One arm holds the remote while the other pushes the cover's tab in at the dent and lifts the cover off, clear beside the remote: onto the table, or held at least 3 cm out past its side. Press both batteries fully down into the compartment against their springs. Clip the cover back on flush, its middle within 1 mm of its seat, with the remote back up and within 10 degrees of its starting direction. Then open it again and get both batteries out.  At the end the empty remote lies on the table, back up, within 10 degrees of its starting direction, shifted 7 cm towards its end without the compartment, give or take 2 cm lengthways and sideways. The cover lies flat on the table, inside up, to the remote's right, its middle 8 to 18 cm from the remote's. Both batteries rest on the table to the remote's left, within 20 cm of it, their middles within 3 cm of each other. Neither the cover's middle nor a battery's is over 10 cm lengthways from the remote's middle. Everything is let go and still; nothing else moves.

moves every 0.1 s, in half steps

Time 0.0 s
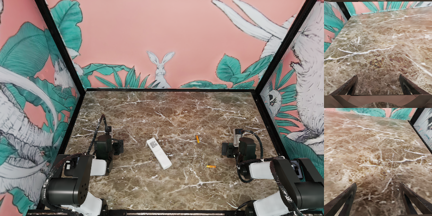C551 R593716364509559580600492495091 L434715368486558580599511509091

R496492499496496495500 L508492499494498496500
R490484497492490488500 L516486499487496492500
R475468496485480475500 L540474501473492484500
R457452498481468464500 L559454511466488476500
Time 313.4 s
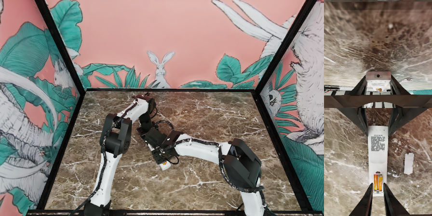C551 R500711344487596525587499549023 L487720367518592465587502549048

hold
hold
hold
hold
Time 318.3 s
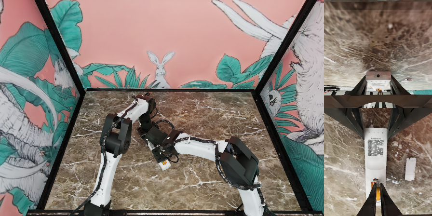C551 R499714347485596526587500550009 L487720367518592465587502549048

R511466490
R507478491
R497494499
R489500504
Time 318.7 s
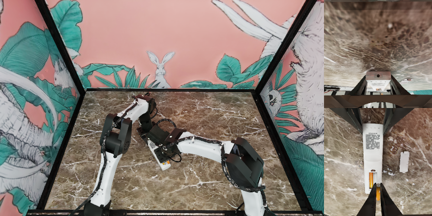C551 R503710345488596524587499550009 L487720367518592465587502549048

R486500507504500505500
R484500510504500505500
R486500509504500505500
R489500510502500506500
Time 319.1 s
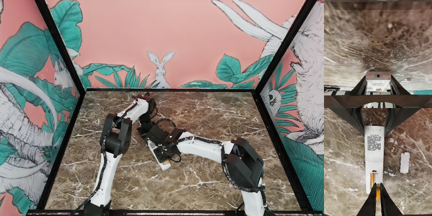C551 R501710345486596525587499550009 L487720367518592465587502549048

R492502507
R495504504
R499506503
R500506500
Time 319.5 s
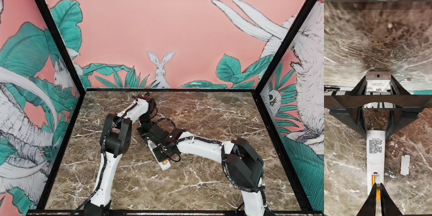C551 R500709346485595526587500550009 L487720367518592465587502549048

R502508499
R504508499
R504508499
R504508501
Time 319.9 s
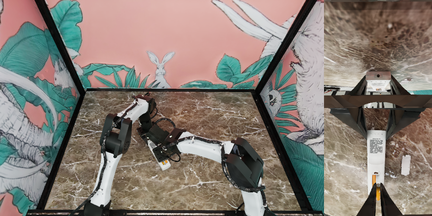C551 R500709346484596525586501550009 L487720367518592465587502549048

R504506499
R502504499
hold
hold
R498500501501510502500
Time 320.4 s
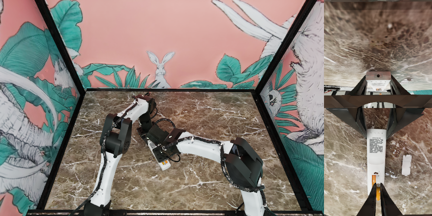C551 R500710345485596525587501550009 L487720367518592465587502549048

R492498503499518504500
R480498505496542512500
R471496508494560519500
R463496509491578524500
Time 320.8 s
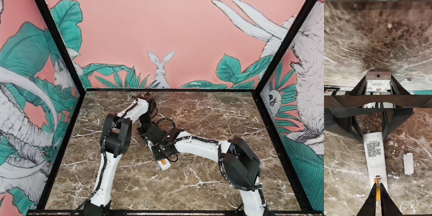C551 R498710347484595525594507533009 L487720367518592465587502549048

R458496506491590529500
R456500507490598531500
R458502506490602531500
R459508510490602533500
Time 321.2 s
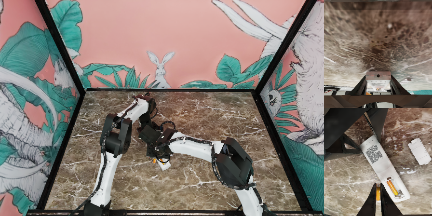C551 R491711347482595527597521488009 L487720367518592465587502549048

R460514512490602533500
R464526512491590530500
R469536513495580527500
R478536510498558520500
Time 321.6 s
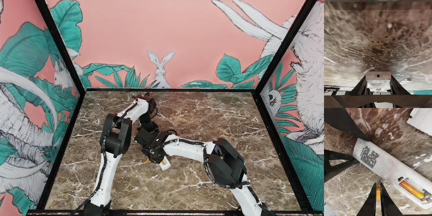C551 R487717348482594528580531449009 L487720367518592465587502549048

R484532510503540514500
R492520507504524507500
R499516504505514502500
R504514501504508499500
